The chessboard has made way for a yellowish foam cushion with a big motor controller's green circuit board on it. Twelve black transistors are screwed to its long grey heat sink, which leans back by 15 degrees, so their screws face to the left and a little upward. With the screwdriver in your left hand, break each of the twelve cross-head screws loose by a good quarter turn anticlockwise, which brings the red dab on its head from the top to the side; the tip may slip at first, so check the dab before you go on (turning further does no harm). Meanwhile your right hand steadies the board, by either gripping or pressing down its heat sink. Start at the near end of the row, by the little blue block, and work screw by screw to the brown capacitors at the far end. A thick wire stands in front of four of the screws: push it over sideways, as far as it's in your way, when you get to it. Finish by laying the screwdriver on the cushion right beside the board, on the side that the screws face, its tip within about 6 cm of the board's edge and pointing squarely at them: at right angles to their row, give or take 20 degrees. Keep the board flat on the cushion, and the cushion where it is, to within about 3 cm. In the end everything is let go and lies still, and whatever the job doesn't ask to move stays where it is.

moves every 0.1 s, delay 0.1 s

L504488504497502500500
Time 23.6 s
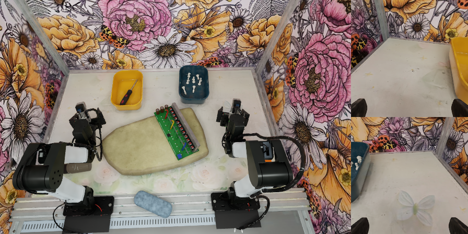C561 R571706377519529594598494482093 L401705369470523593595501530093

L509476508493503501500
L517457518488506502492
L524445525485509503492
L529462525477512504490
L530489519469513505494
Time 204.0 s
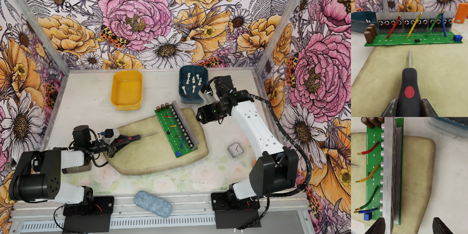C561 R531690354461589525586526544055 L452712336590525536537501407027

L494512505498493504500
L494512505498494504500
L494511506497494504500
L495508506497494504500
L495506506498495504500
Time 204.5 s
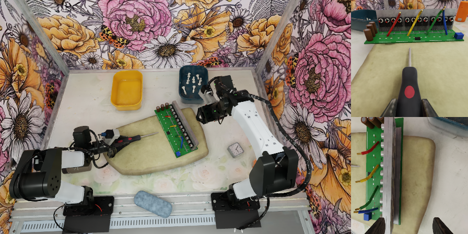C561 R531690354461589525586526543055 L451713336589526537538501408027

L496505504498496503500
L498502502
hold
hold
L500497500
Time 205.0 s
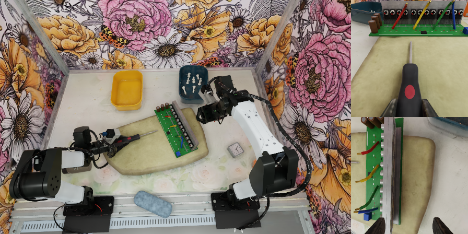C561 R531690354461589525586526543055 L450716337586530541543500410027

L501497500
L501497500
L501497500
L501497500
L501497499
L501497499
L501497499
L501498499
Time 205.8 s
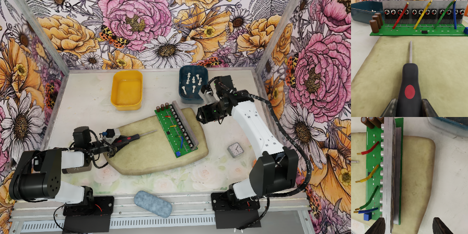C561 R531690354461589525586526543055 L450715337586530541543500410027

L501498499
L501498499
hold
L501499499501501499516
L501499499501501499516
L501499500501501499510
hold
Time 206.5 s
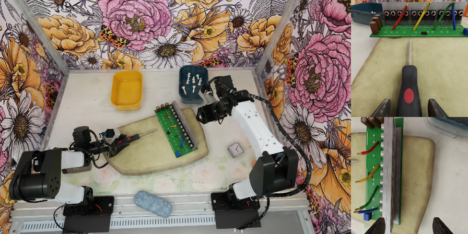C561 R531690354461589525586526543055 L450715337586530541542501409041

hold
hold
L499496499
L499491499
L497480498
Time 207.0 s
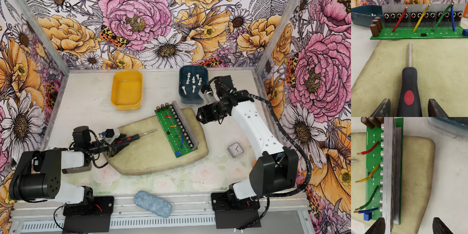C561 R531690354461589525586526543055 L450714337587529541542502409042

L496471498
L490464496498500500507
L485465491496501500507
L480467485494501500511
L478470480493502500507
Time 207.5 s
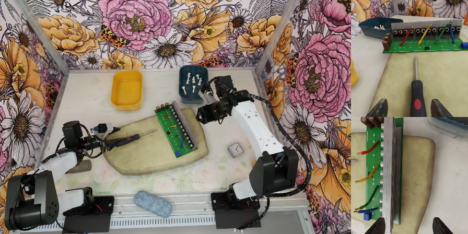C561 R531690354461589524586526543055 L445700338586527544544507411050

L488483479492503499500
L498494480492504498500
L506503482492505498500
L505502488495503499500
L504499493497503499500
